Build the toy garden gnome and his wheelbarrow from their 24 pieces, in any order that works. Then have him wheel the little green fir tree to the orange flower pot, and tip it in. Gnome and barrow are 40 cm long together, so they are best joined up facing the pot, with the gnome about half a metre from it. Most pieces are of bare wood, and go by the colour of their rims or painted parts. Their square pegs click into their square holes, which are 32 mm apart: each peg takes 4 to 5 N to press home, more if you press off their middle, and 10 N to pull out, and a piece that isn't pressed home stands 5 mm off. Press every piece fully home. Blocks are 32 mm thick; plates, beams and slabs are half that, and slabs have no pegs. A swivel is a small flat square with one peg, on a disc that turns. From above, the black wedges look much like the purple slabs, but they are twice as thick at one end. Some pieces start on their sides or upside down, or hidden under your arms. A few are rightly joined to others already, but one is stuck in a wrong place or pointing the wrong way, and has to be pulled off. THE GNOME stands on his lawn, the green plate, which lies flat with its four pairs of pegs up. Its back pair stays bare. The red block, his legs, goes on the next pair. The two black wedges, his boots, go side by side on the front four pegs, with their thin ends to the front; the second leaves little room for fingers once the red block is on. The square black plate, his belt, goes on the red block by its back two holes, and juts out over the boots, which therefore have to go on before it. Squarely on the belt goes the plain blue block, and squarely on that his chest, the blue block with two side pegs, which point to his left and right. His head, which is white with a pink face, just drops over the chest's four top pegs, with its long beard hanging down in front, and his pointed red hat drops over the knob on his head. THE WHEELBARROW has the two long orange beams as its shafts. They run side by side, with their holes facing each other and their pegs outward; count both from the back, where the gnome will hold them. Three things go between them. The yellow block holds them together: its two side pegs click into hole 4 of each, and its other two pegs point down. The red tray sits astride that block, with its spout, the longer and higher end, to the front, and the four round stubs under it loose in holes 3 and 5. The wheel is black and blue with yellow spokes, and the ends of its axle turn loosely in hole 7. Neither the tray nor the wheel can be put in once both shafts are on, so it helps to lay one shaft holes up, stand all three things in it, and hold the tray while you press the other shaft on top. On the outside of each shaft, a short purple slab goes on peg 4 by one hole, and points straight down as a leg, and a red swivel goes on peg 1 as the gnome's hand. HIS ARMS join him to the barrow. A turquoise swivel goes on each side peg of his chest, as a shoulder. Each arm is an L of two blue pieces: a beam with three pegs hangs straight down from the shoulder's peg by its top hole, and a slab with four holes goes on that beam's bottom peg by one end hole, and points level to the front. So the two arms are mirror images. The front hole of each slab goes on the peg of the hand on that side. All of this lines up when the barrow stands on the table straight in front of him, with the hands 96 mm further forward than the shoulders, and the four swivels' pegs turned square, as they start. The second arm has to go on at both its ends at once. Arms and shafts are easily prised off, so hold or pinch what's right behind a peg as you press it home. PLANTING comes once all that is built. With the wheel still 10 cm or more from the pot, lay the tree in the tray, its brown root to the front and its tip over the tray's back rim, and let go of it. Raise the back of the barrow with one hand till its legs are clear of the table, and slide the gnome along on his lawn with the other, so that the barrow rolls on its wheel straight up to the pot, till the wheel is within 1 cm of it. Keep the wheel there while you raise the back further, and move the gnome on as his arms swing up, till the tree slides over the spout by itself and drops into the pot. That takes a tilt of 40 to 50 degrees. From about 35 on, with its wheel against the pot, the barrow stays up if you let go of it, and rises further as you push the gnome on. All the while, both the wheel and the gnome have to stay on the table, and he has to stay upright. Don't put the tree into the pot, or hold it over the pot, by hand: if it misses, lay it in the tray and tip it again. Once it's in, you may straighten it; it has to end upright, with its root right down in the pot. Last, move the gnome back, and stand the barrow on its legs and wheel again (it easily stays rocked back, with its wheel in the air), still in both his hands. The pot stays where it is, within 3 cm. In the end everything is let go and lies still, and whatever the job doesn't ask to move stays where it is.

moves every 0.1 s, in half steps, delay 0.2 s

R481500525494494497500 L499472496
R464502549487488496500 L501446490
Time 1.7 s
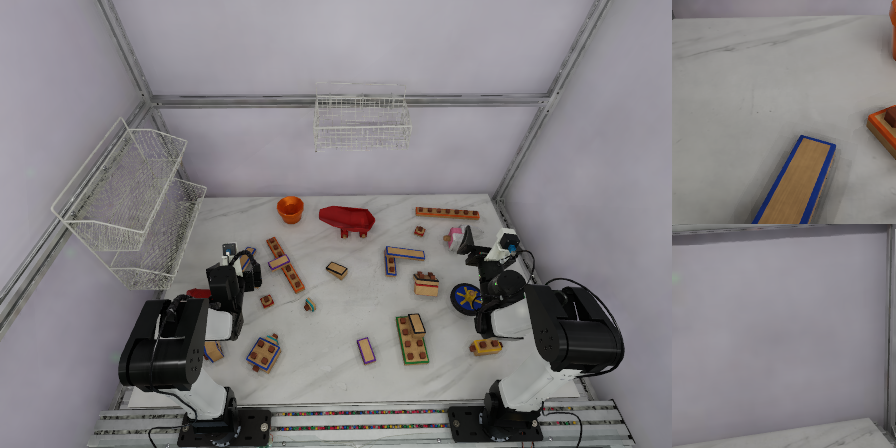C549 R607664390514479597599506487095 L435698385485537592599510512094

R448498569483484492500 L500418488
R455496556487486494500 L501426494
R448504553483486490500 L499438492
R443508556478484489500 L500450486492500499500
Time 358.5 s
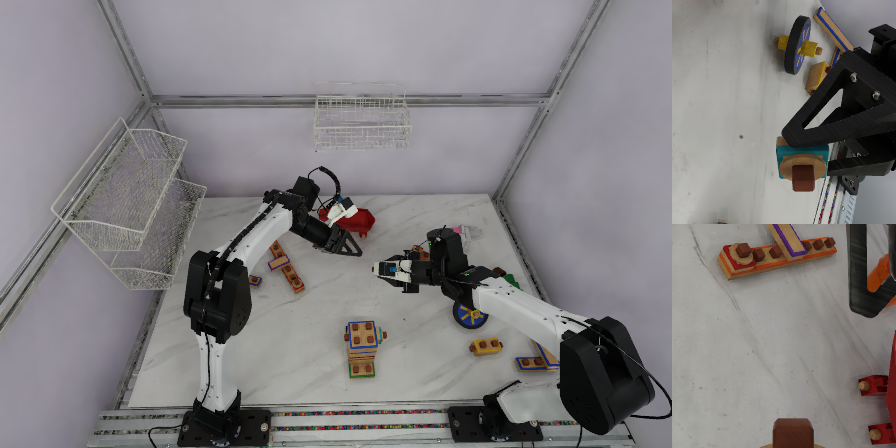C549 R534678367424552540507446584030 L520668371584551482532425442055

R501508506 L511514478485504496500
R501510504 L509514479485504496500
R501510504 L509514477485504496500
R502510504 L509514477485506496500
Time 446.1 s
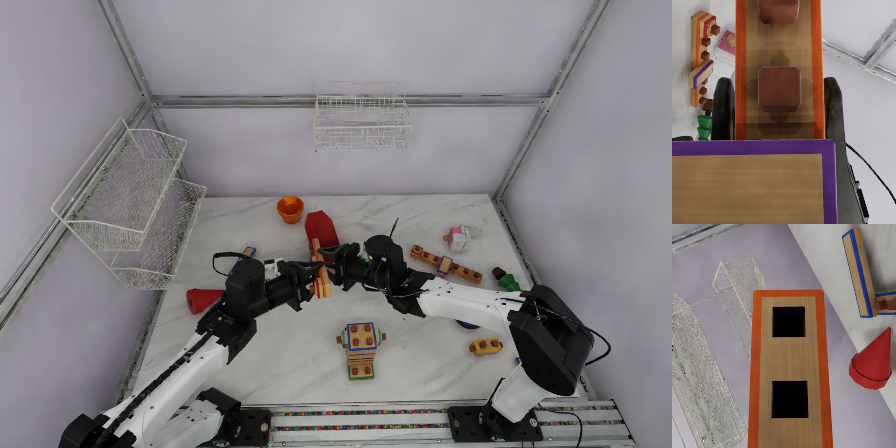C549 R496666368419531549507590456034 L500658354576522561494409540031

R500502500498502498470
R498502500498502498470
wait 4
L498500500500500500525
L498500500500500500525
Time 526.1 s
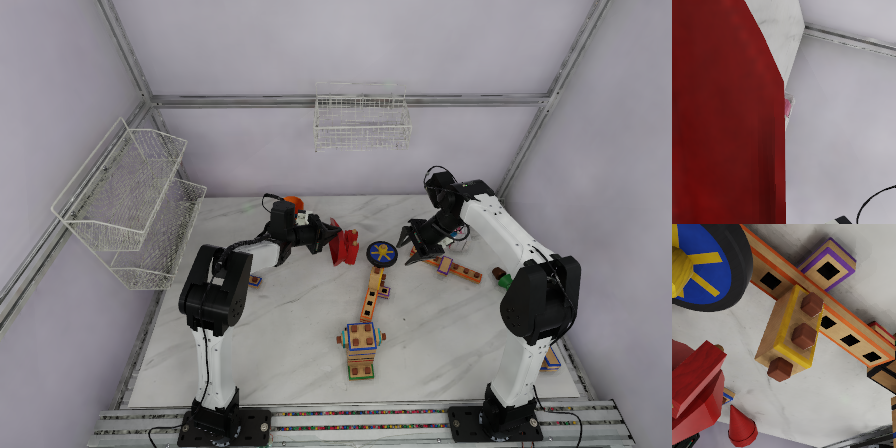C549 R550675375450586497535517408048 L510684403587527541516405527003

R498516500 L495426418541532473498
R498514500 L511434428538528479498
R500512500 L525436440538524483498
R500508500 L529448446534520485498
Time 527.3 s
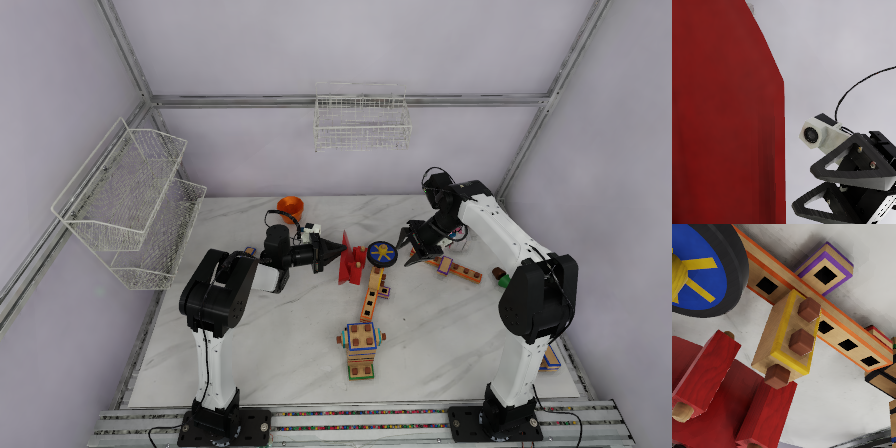C549 R549677375451587496535516408048 L514682386596506526503401513003

L516480480518504496498
L512478482517504494498
L506474485517504494498
L502474488517504494498
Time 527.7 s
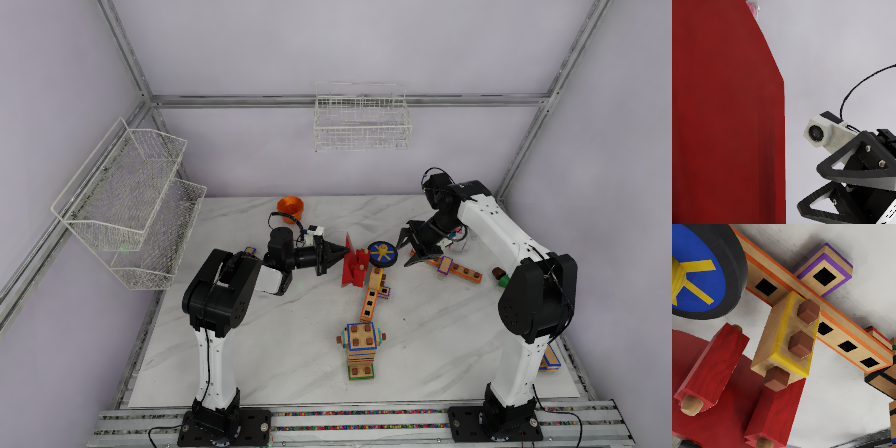C549 R550677375451587496535515408048 L516683385597506525503401513003

L502472486518504496498
L504472485518504496498
L504474485518506496498
L502474486518506496498
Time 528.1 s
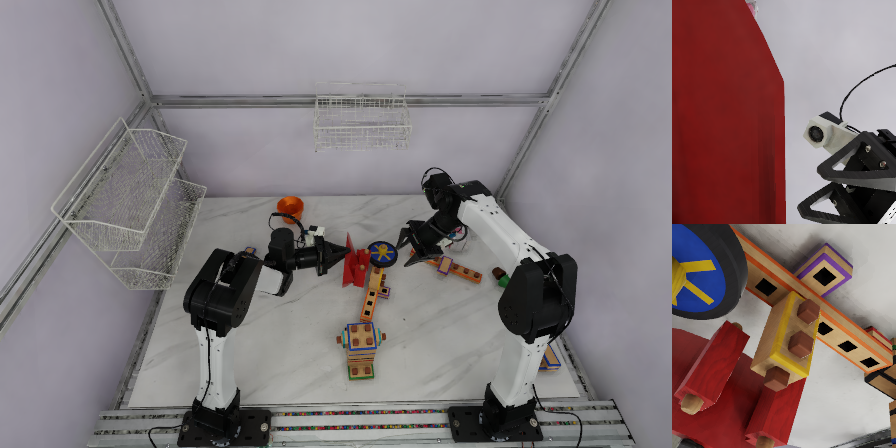C549 R550677375451587496535515408048 L517683385596506526503401513003

L504474485518506496498
L504474485518506496498
L504474485516506496498
L504474485518506496498
L504474485518506496498
L504474485516506496498
L504474485518506496498
L504474485518506496498
L504472485518506496498
L504474485518506496498
L504474485516506496498
L504474485518506496498
L504474485518506496498
L504472485518506496498
L504474485518506496498
L504474485518506496498
L504474485518506496498
L504474485518506496498
L504474485518506496498
L502474486516506496498
L502476486514506496498
L503480490510504497498
L503480492510504497498
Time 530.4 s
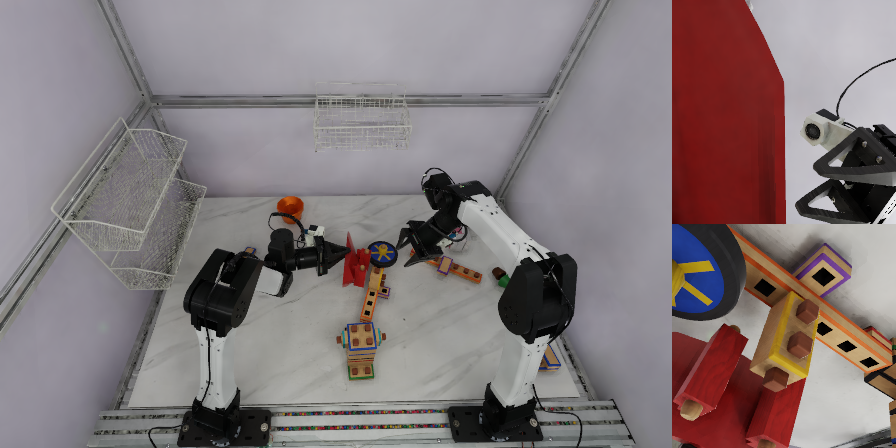C549 R550677375451587496535515408048 L517682385597504525502401510003

L501482492508502497498
L501484494506502499498
L501486494506502499498
L501484494506502499498
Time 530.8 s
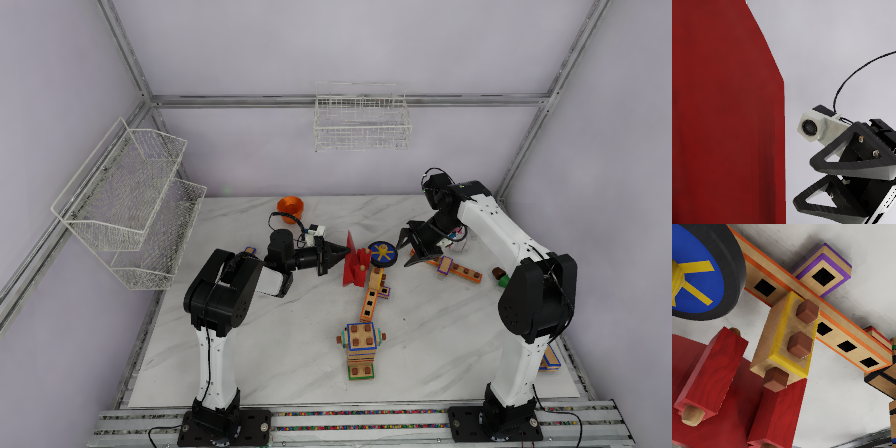C549 R550677375451587496535515408048 L517682384597503525501400508003

L501484494
L501484494
L501484496
L501484496
L501484496
L499484496
L499484496
L499486496
L499484496
L499484496
L499486496
L499486496
L499484496
L499484496
L499484496
L499486496
L499486496
L499486496
L500484498
L500484498
L500484498
L500484498
L500484498
L500486498
L500490498
hold
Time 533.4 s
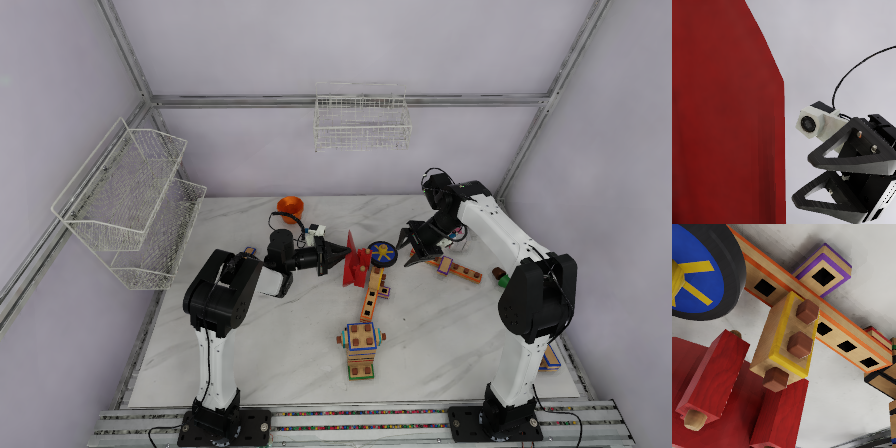C549 R550677375451587496535515408048 L517681384597503524501400506003

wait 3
L500508502
L500514502500500498498
L500520502
L502522502
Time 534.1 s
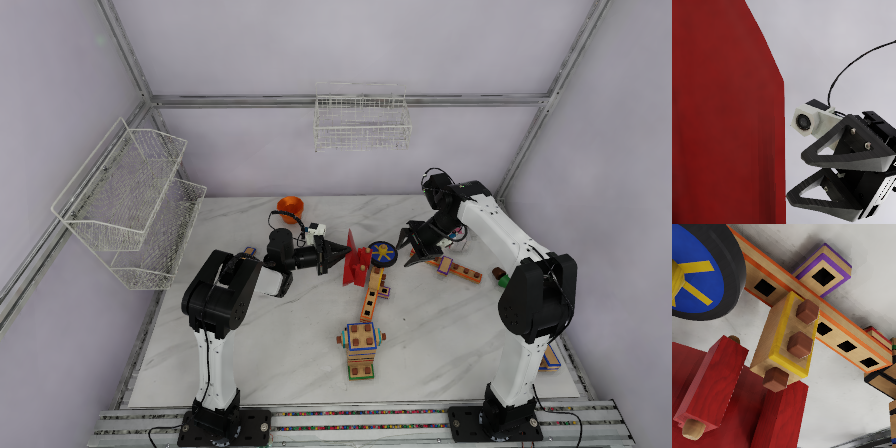C549 R550677375451587496535515408048 L517680383597502524501400505003

L501526504
L501528504
L501530504492500499498
L501530504492500499498
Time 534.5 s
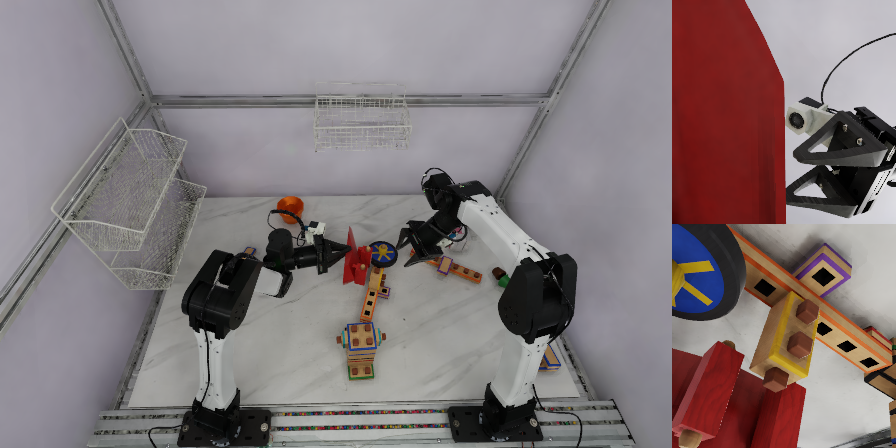C549 R550677375451587496535515408048 L517678383597500524500400502003

L501532504492500501498
L501532504492500501498
L501530504492500501498
L501530504492498501498
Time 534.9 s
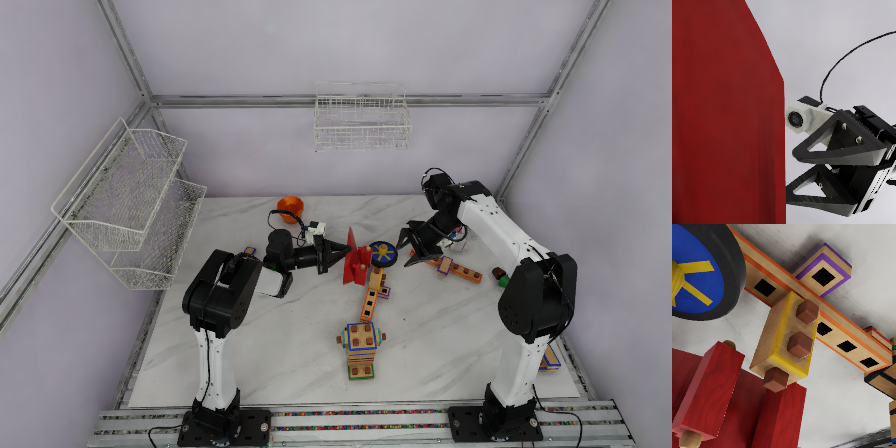C549 R550677375451587496535515408048 L517678383597500523499400502003

L501530504492498501498
L501530506492498501498
L501530506492498501498
L501530506492498501498
L501530506492498501498
L501530506492498501498
L501530506492498501498
L501526506492498501498
L501514504
L501502504
hold
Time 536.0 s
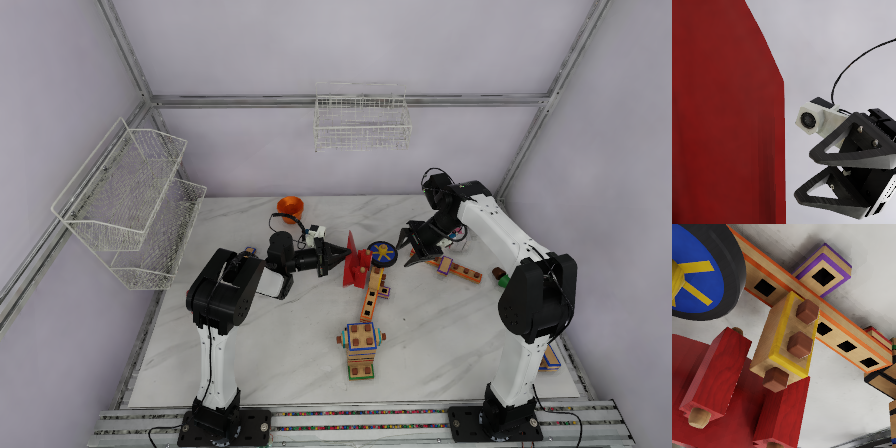C549 R550677375451587496535515408048 L517682383597501523500400505003

L501498504
L501498504
L499498504
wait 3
L497500504
L495500509
L495500509
L495500507
L497500506
L499498506
L499498506
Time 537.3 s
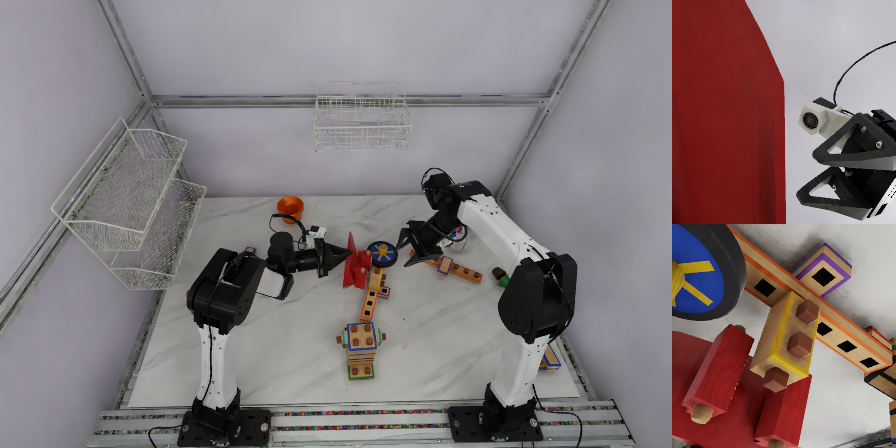C549 R550677375451587496535515408048 L517683383597501523500400506003

L499498506
L497498506
L497498506
L499498506
L499498506
L499498506
L499498506
L499498506
L499496506
L499496504
L501494504
L499494506
L499496504
L499494504
L499494504
L499496506
L499496504
L499496504
L499496504
L499496504
L499496504
L499496504
L501496504
L499498504
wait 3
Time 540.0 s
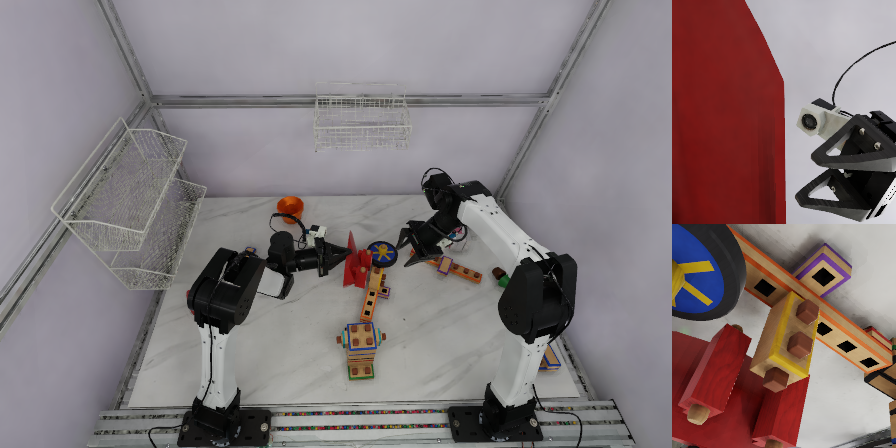C549 R550677375451587496535515408048 L518682384597501523500400505003

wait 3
L517502494
L533506488
L542508484
L546508480
L538506483
L529504488
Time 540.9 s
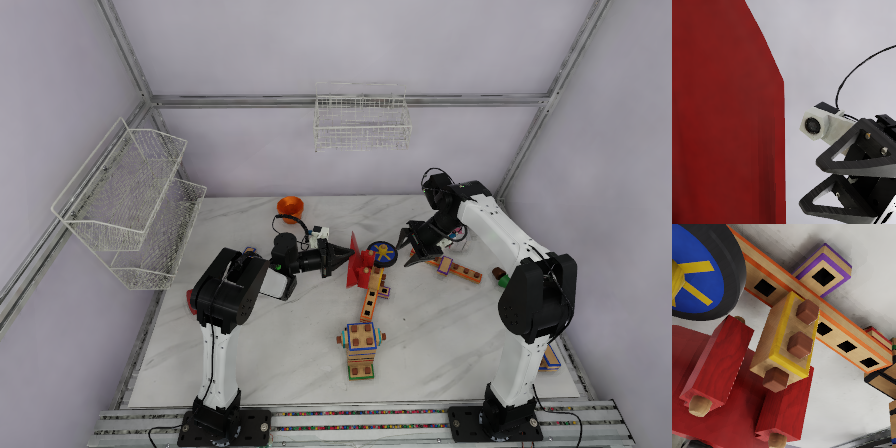C549 R550677375451587496535515408048 L521683383597501524500400505003

L519502493
L513508494
L509512495
L509516493
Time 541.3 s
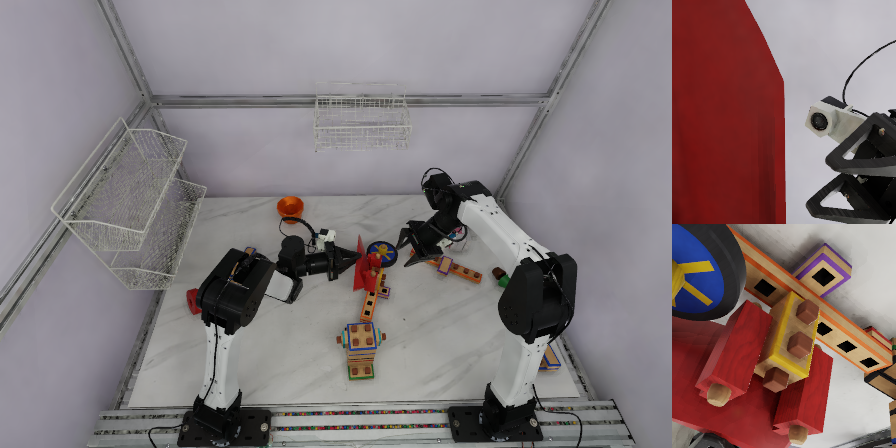C549 R550677375451587496535515408048 L524684382597501524500400505003

L507518491
L507512491
L507506489
L509502489
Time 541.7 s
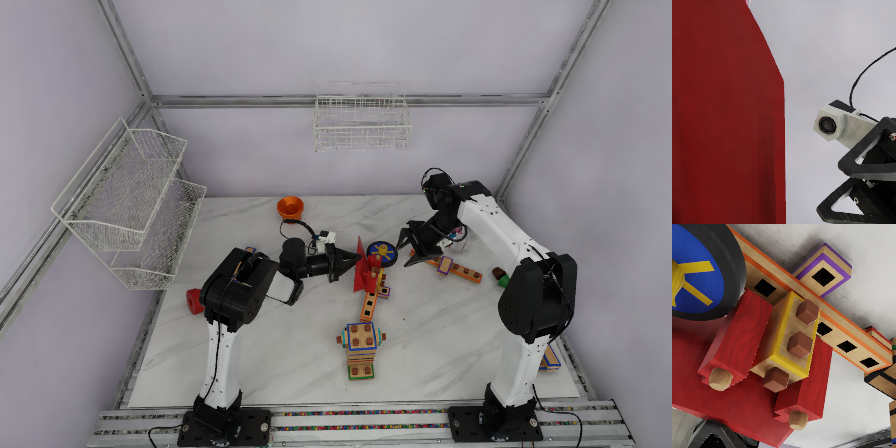C549 R550677375451587496535515408048 L524686382597502524500400506003

L509500489
L507502489
L507502489
L507502489
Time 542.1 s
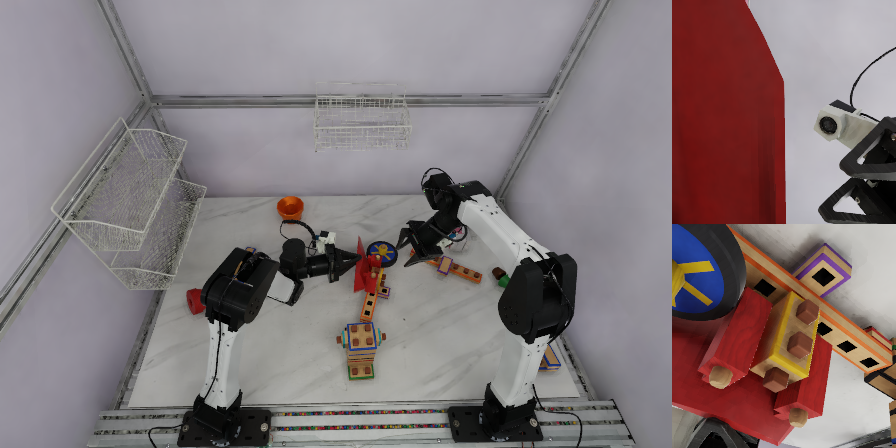C549 R550677375451587496535515408048 L525687382597501524500400505003

L507502489
L507502489
L507504489
L507502491
L503504492
L501504494
L501504494
L501504494
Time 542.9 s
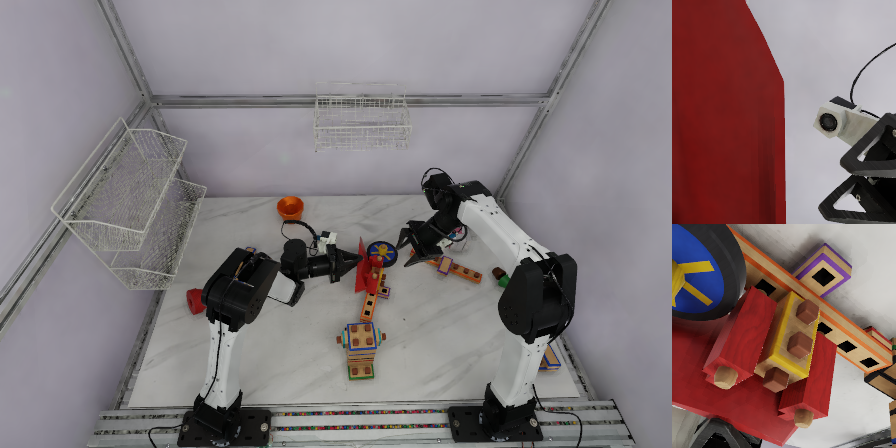C549 R550677375451587496535515408048 L525687381597501524500400505003

L499504494
L501504494
L501504494
L501504494
L501504494
L501504494
L499504494
L499504496
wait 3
L500506500
L500512500502502502498
L500518500
L500522500
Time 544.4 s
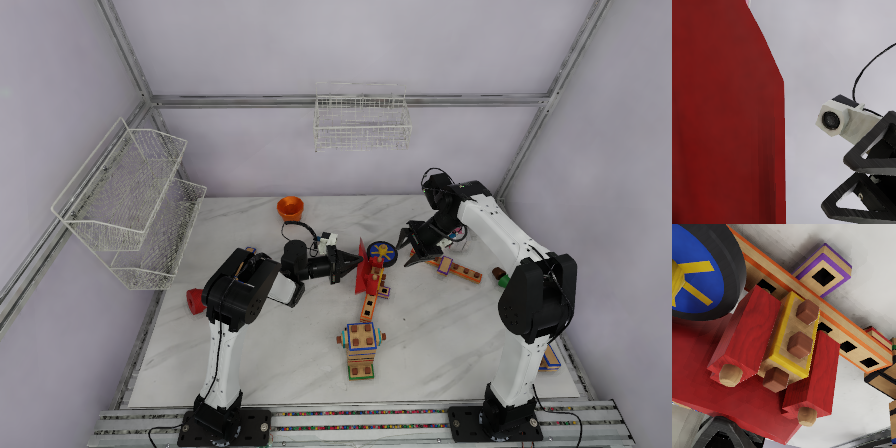C549 R550677375451587496535515408048 L526687381597501524500400505003

L500516502
L500510500
L500508500
L500506502
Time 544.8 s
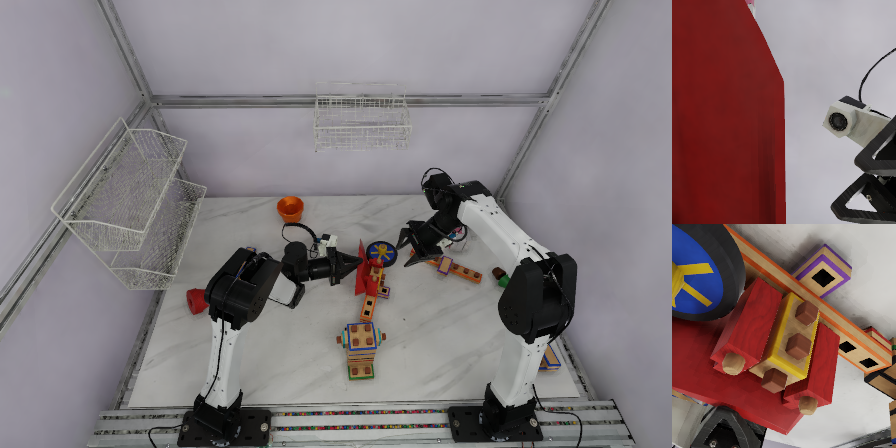C549 R550677375451587496535515408048 L526689381597502524500400505003

L500506502
L500506500
L500506502
L500504500
L500504500
L500504502
L500504500
L500504502
L500504502
L500504502
L500504500
L500504502
L500504500
L500504500
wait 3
L500508500500500502498
L500512498
L500512498
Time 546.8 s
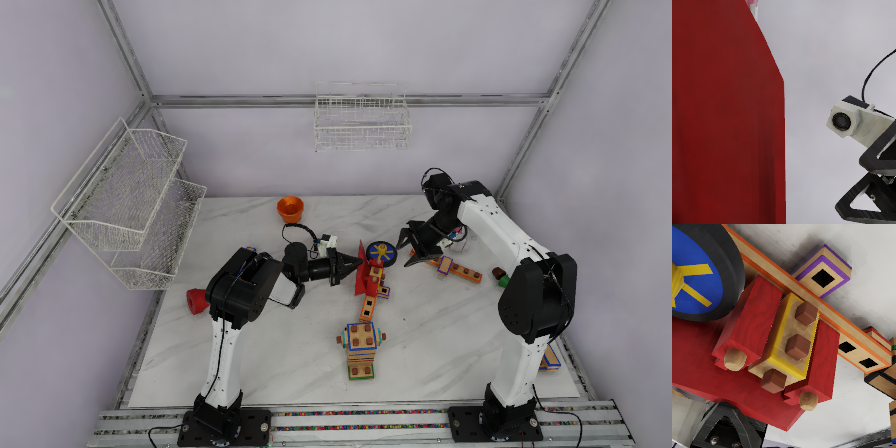C549 R550677375451587496535515408048 L526690381597502524501400505003

L500510498
L500508498
L498508498
L498508498
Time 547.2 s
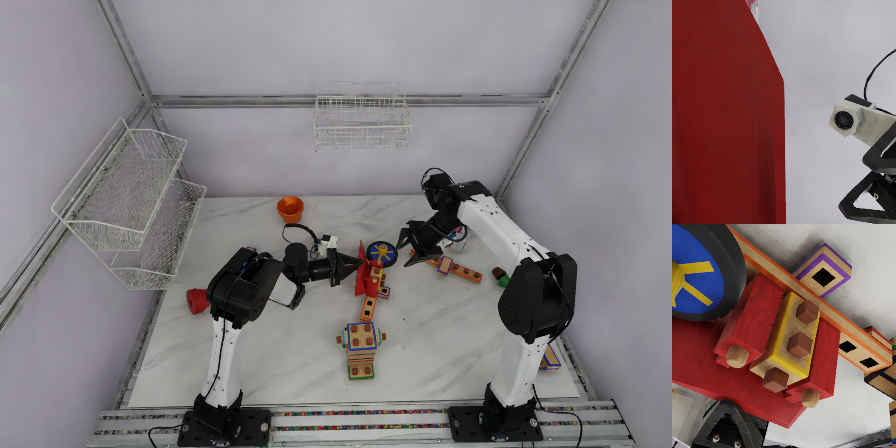C549 R550677375451587496535515408048 L526690381597502523501400504003

L498508498
L500508498
L498508498
L498508500
L498508498
L500508498
L498508498
L498508498
L498508498
L498508498
L498508500
L498508500
L500508500
L500508500
L498508500
L498508500
L500508498
L498508500
L498508500
L500508500
R521514509509494491508 L498508500
R541526519520486481508 L500508500
R558538525527480474500 L500508500
R564540528530474470500 L498508500
R573534533534472465500 L498508500
R575526535536470465500 L498508500
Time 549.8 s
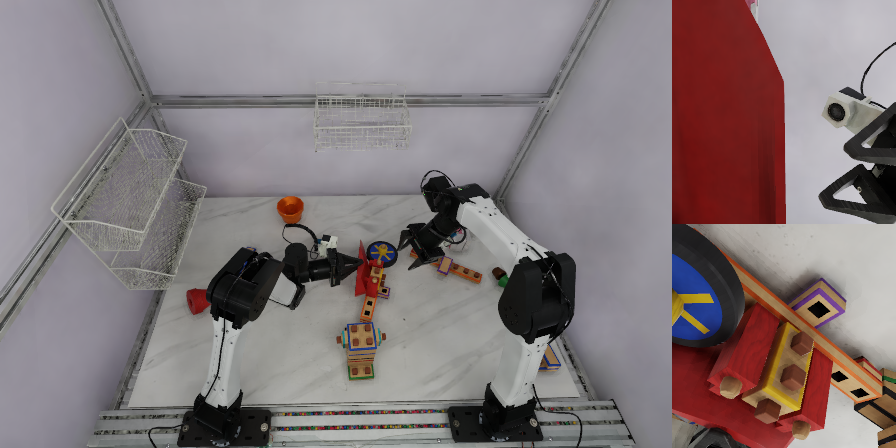C549 R553682376458591497542517411056 L526690381597502523501400504003

R575524533534468463500 L500508500
R579518530533468461500 L500508498
R579512530533466461500 L500508500
R580508530531466460500 L498508500
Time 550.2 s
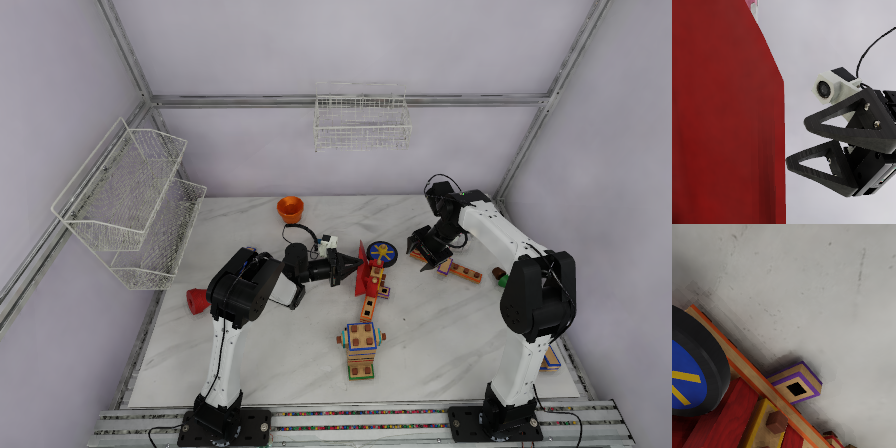C549 R563689379472596503556519420056 L526690381597502523501400504003

R582504530529466458500 L498508500
R584502529529466458500 L500508500
R586500525525466456500 L500508500
R582494524523468459500 L500508500
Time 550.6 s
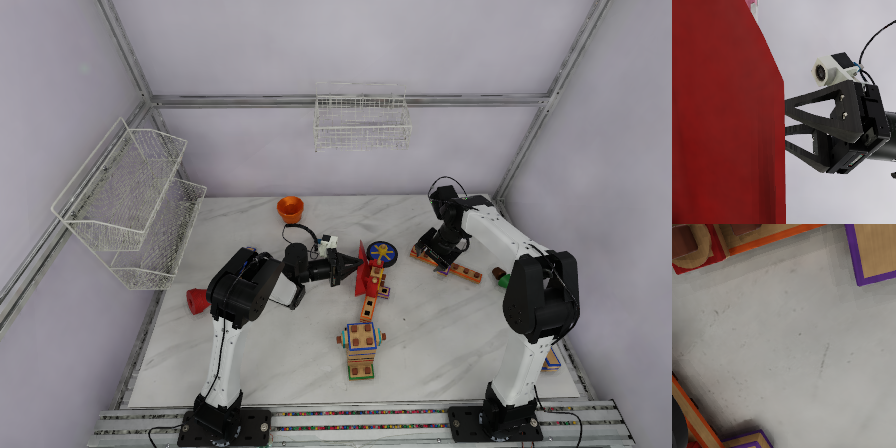C549 R573694382488599510571515432056 L526690381597502523501400504003

R564488524520476467500 L498508500
R555488521517480472500 L500508500
R547490518515482476500 L500508498
R544492516513486478500 L498508500
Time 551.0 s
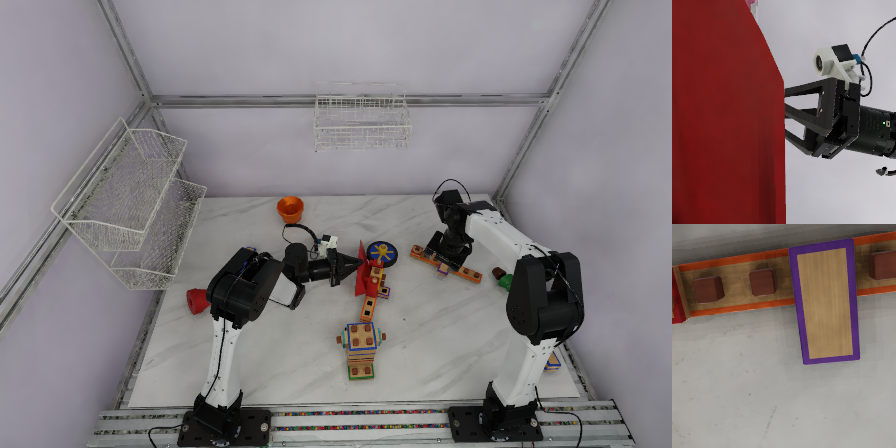C549 R582697384503599515582506443056 L526690381597502523501400504003

R538490513512490482500 L500508500
R530488514512492486500 L500508500
R524492513511494489500 L498508500
R522494513511496491500 L498508500
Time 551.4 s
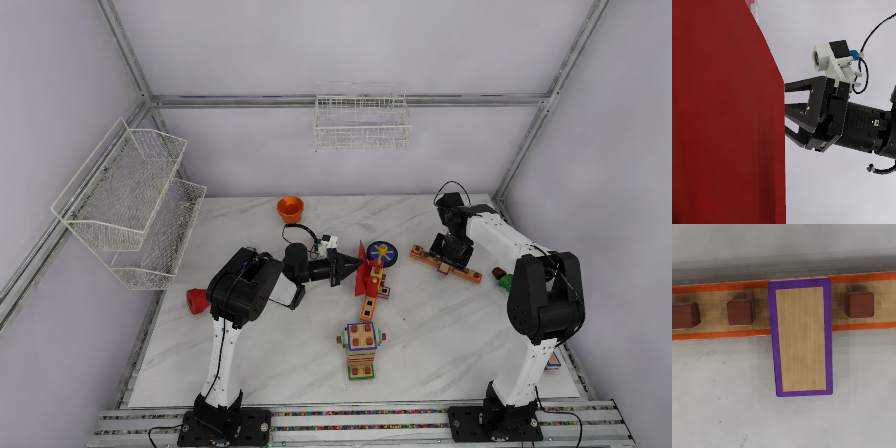C549 R586699385509598517586501449056 L526690380597502523501400504003

R522496513511498493500 L500508500
R522498513509498493500 L500508500
R520494512509498493500 L500508500
R518490512509498493500 L500508500
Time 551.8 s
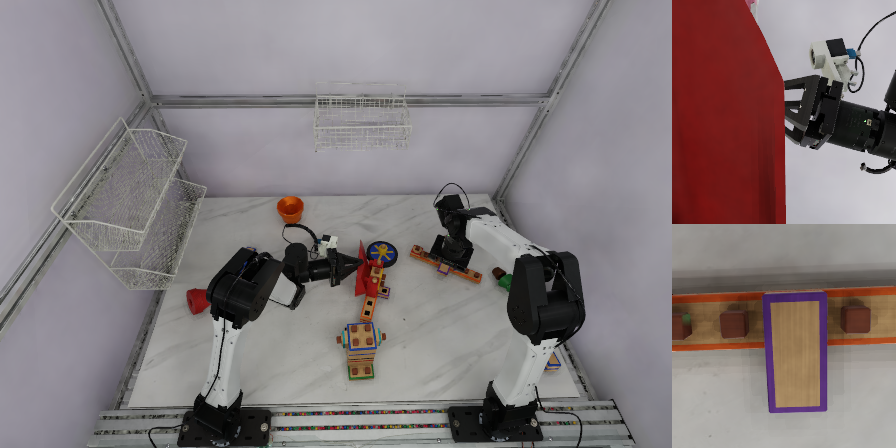C549 R587701385511598519587499451056 L526690380597502523501400504003

R515490508507500495500 L498508500
R515488508507500495500 L500508498
R515486508505500495500 L500508498
R515488506505500495500 L500508498
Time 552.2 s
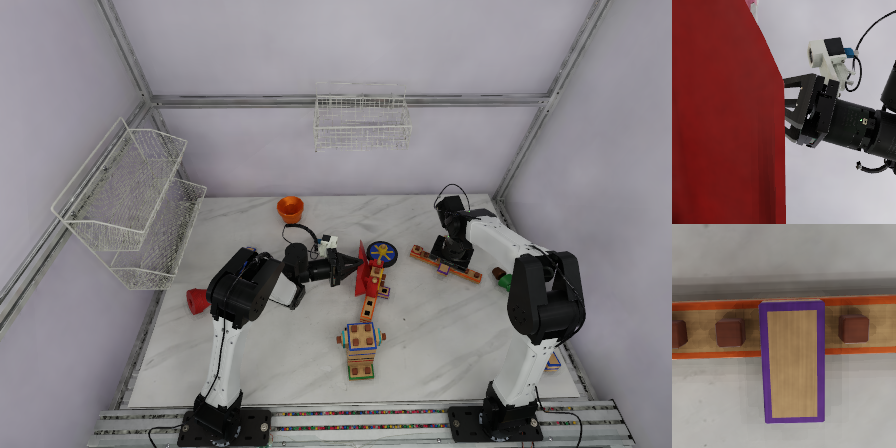C549 R588702386512597520587499451056 L526690380597502523501400504003

R515486506505500495500 L498508498
R515486506505500495500 L500508498
R515486506505500495500 L500506498
R515486506505500495500 L500508498
R515488506505500495500 L500508498
R513488506506500497500 L500508498
R507488505 L500508498
R504488503 L500508498
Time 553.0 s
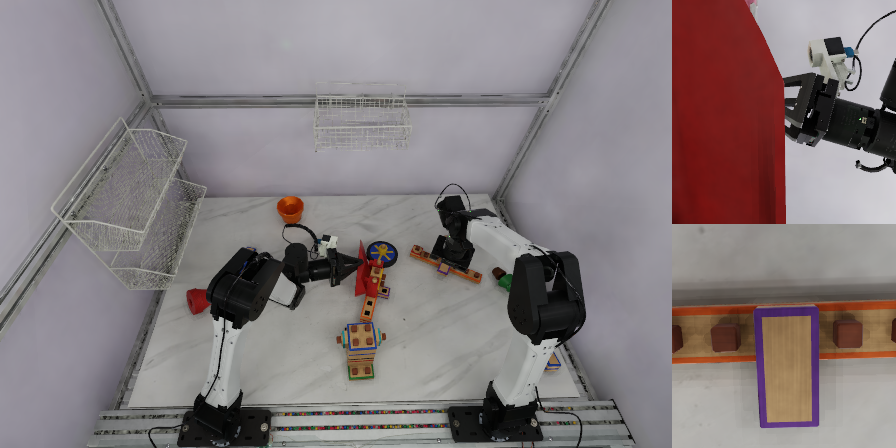C549 R589701386513597520587498451056 L526690380597501523501400504003

R502488504 L500508498
R502488504 L500508498
R502488504 L500506498
R502488504 L500506498
R502488504 L500506498
R502490504 L500508498
R502494502 L500508498
L500506498
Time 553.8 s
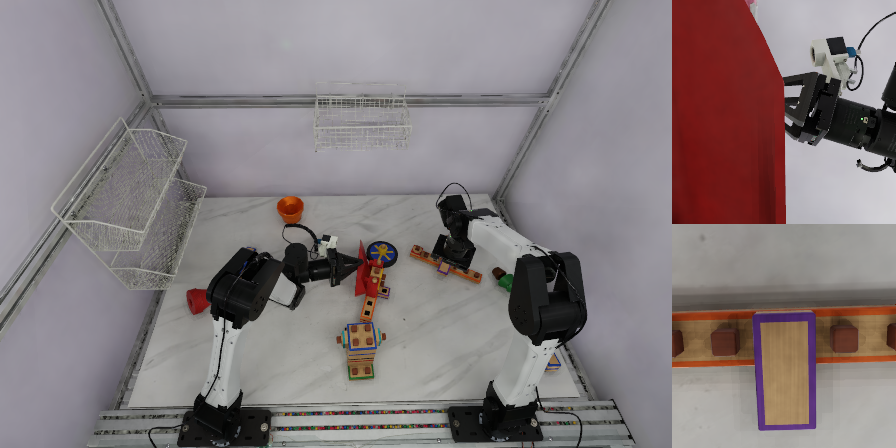C549 R590700386513597521587499451056 L526690380597501523501400503003

L500506498
L500506498
L500506498
L500506498
L500508498
L500508498
R501520504500498500500 L500506500
R501538508 L500506500
R501544510500496500500 L500506498
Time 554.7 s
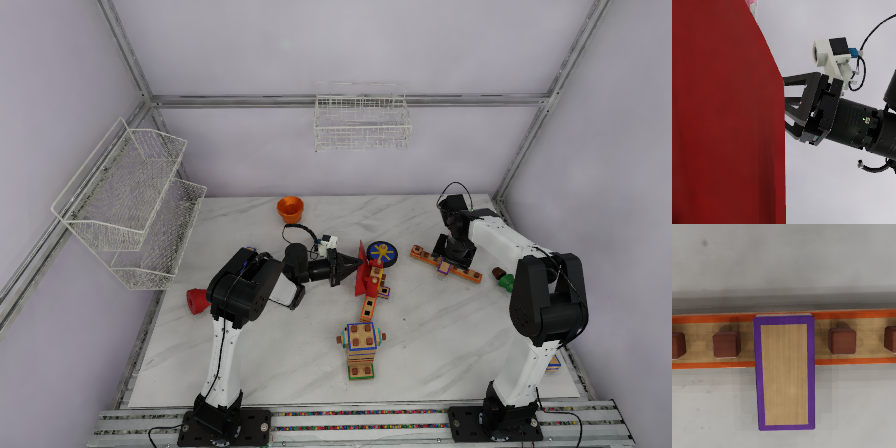C549 R590700387514596522587499451056 L526690380597501523501400503003

R500548512 L500506498
R500550514 L500508500
R499552510 L500506500
R499550508 L500506500
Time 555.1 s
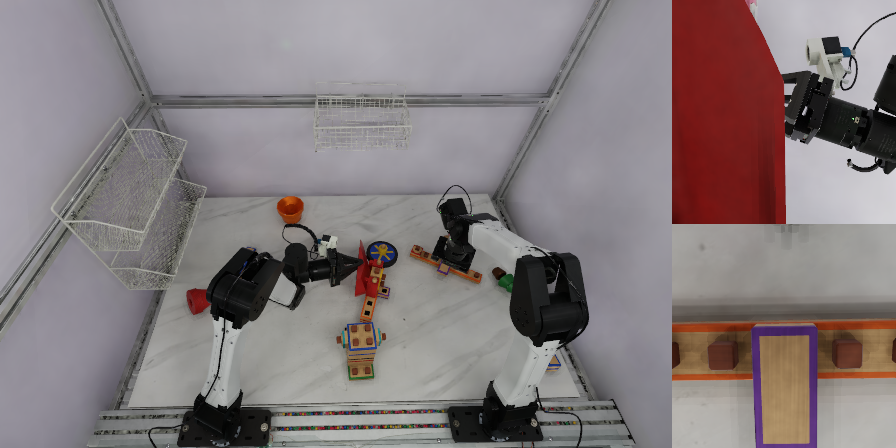C549 R590703387513596525588500453056 L526690380597501523501400503003

R499540504 L500506500
R499538504 L500506500
R498538502 L500506500
R500544500494500499500 L500506500
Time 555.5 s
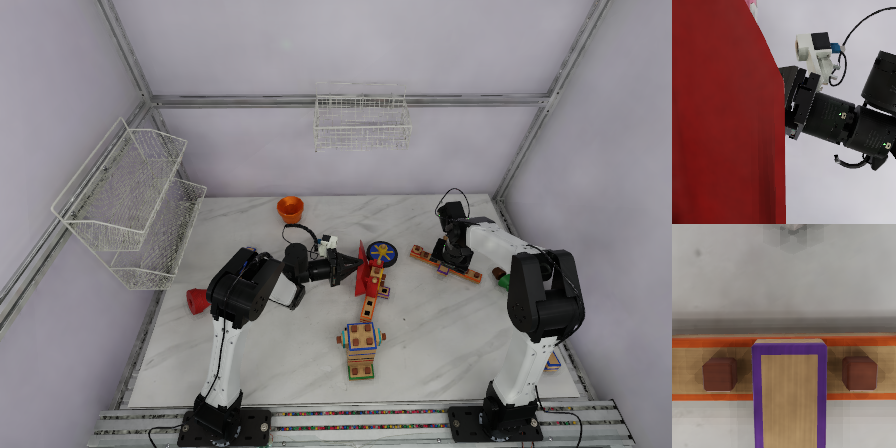C549 R590707389513596525588500453056 L526690380597501523501400503003

R500546500492500499500 L500506500
R500540498492500499500 L500506500
R500534500494500499500 L500506500
R500528498 L500506500
